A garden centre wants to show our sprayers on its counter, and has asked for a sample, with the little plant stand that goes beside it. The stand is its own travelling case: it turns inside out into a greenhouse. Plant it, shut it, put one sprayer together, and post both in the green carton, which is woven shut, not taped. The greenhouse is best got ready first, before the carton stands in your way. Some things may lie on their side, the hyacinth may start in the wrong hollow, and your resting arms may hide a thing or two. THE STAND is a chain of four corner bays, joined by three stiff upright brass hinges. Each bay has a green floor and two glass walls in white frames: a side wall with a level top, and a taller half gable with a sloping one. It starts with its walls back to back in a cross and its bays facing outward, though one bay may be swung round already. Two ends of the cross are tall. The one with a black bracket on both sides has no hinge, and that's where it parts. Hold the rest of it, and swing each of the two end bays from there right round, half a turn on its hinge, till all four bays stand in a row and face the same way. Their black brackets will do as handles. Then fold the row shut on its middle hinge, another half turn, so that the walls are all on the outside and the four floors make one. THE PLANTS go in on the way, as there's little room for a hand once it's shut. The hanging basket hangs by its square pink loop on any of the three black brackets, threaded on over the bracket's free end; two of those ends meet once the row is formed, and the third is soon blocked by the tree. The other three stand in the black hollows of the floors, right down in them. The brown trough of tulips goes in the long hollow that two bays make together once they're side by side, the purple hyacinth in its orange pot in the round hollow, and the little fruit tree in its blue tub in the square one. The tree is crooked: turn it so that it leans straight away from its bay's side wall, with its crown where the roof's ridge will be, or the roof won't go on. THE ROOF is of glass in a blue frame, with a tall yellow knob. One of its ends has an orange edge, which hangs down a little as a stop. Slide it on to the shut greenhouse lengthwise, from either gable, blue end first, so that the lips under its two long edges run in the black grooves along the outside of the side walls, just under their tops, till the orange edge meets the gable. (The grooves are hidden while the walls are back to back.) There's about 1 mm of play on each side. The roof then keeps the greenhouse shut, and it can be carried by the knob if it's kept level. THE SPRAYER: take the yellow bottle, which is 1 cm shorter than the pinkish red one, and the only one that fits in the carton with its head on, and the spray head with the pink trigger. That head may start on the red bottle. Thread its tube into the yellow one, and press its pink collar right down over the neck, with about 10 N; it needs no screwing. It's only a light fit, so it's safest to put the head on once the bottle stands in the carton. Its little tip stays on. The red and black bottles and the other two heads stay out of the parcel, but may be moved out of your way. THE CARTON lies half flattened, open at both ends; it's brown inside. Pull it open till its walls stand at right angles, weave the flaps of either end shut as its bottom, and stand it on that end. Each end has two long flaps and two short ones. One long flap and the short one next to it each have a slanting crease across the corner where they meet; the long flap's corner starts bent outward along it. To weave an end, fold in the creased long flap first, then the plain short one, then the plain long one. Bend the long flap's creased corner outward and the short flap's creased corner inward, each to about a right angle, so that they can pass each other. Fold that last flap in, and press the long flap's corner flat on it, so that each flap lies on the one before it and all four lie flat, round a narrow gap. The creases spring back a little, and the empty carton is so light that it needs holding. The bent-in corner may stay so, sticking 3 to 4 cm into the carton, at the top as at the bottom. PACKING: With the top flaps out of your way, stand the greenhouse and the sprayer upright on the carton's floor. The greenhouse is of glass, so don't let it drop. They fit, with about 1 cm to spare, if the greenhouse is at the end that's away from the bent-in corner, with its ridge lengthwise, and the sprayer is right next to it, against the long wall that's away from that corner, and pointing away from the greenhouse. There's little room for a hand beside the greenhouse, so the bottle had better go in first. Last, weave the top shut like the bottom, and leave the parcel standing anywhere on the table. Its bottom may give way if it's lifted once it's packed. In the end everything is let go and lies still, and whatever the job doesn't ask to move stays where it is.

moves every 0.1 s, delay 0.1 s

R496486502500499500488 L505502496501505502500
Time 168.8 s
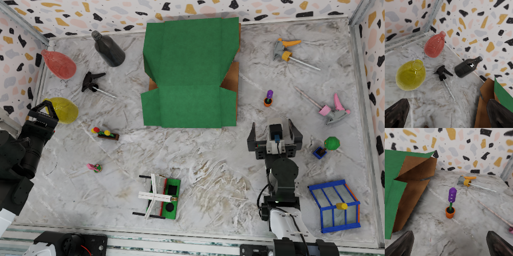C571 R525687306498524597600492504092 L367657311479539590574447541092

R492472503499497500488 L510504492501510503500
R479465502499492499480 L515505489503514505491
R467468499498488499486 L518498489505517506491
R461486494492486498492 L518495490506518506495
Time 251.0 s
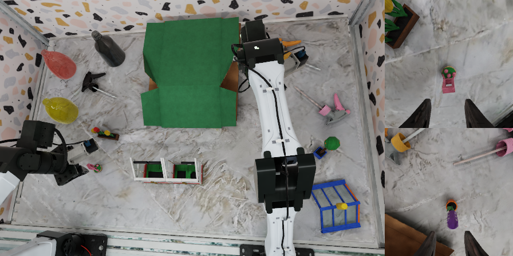C571 R525684329523596513547501412037 L384690278512599509551501414041

R502512501
R501509504
R501506505
R501506504
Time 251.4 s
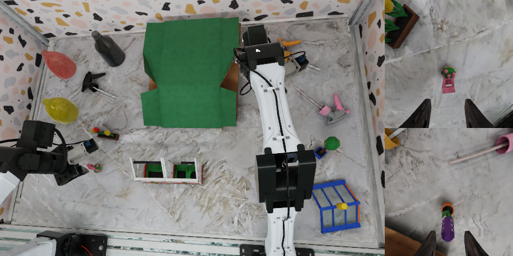C571 R526689328523597510546498411037 L384690278512599509551501414041

R501507503
R501505504
R500502504
R499498504502498501500
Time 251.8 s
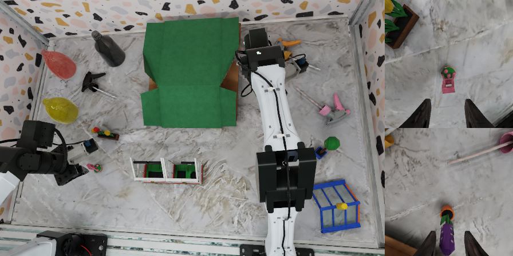C571 R527692329523597510546499411037 L384690278512599509551501414041

R499497503
R499497502
R499497502
R498497502
R498497502
R498497502
R498497502
R498497502
R498497502
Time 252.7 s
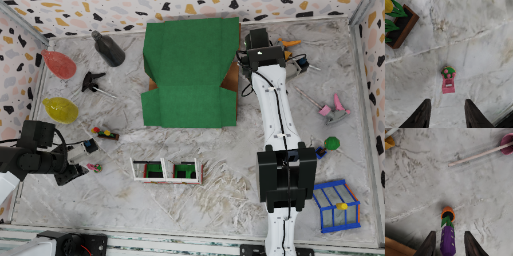C571 R527692329523597511546499411037 L384690278512599509551501414041

R498497502
R498497501
R498497501
R498497501
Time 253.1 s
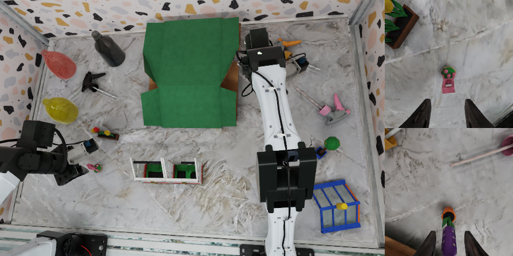C571 R527692329523597511547499412037 L384690278512599509551501414041

R498497500
R498497500
R498497500
R498497500
R498497500
R498498500
R499497500
R499498500
R499497500
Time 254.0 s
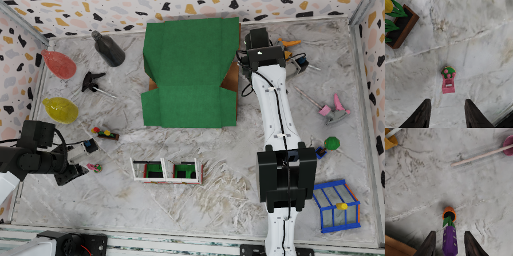C571 R527692329523597512547499412037 L384690278512599509551501414041

R499497500
R499497500501500501463
R499497500501500501463
R499497500501500501484
R500497499501500500486
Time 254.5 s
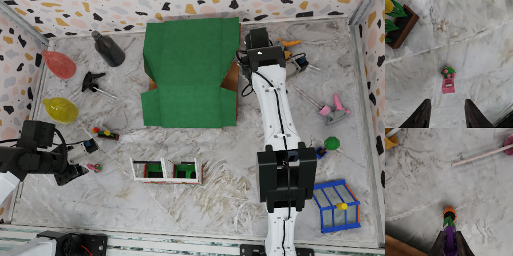C571 R527692330523597512547500412016 L384690278512599509551501414041

R500497499501500500486
R500497499500500500486
R500498500
R500497500
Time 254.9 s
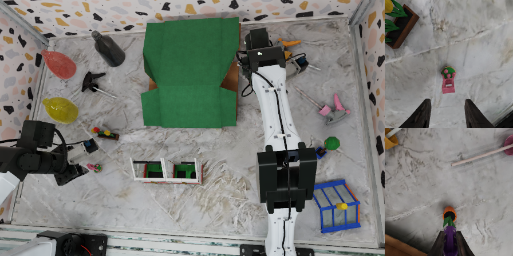C571 R527692329523597512547500412016 L384690278512599509551501414041

R500497500
R499497500
R500497500
R500497500
R500497500
R500497500
R500497500
R500497500
R499497500
R500498501
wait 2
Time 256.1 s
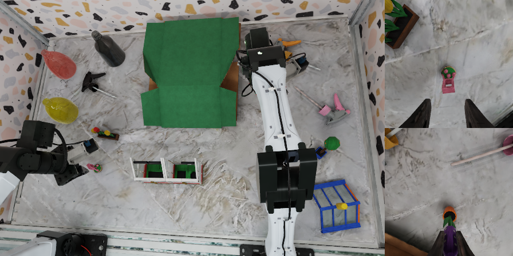C571 R527692329523597512547500412016 L384690278512599509551501414041

R500488500
R500476500
R502463493
R505459483499498500490
R499459463496493499490
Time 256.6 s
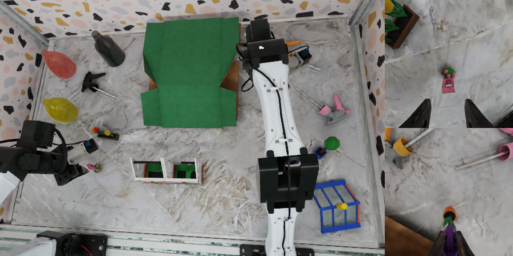C571 R527682330522596515548502412016 L384690278512599509551501414041

R492453451496488498490
R484456449498486498490
R479467451498485498490
R475482456496484498490
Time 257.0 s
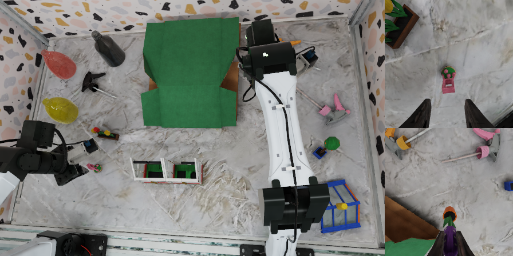C571 R524666316521596517557502418016 L384690278512599509551501414041

R482495471496488498490
R482497473496488498490
R479496471497488498490
R474492464498486497490
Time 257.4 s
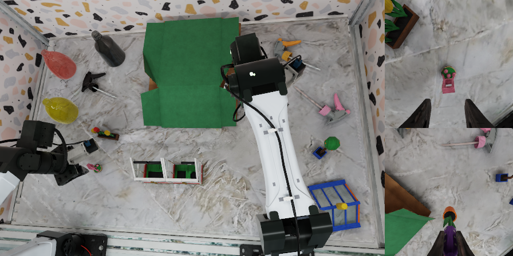C571 R518664307520597516567499425016 L384690278512599509551501414041

R479492471499489498490
R481493471499489498490
R480496471499488497490
R476498465498486496490
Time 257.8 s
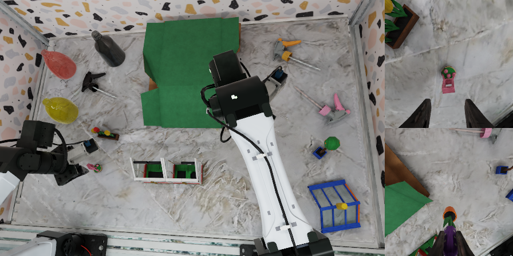C571 R510660298518596519575499434016 L384690278512599509551501414041

R480498473498489497490
R481497474499489497490
R480499473499489496490
R476500467498487496490
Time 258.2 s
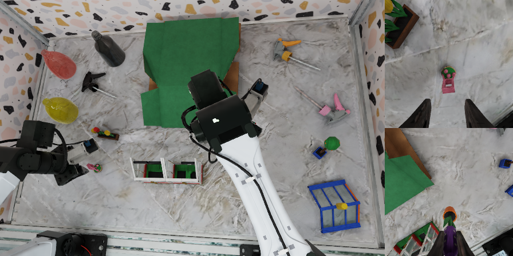C571 R501658290516596521584498445016 L384690278512599509551501414041

R480500473499490496490
R482500474499491496490
R480501473499491496490
R475502469499489496490
